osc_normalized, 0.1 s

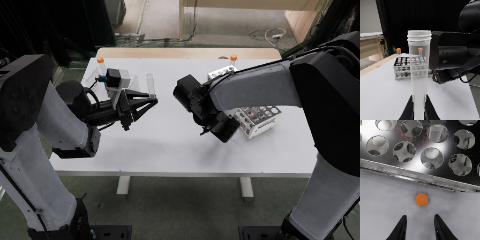R 306 -122 38, 38 -43 -82, -74 -67 1, 39. L 315 87 147, 36 -93 0, -93 -36 1, 14. Camera -56 16 567, 59 0 -81, 0 -100 1

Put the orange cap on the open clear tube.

[0.019, -0.021, -0.017, 0.000, -0.009, 0.009, 0.29, 0.000, 0.000, 0.000, 0.000, 0.000, 0.000, 0.88]
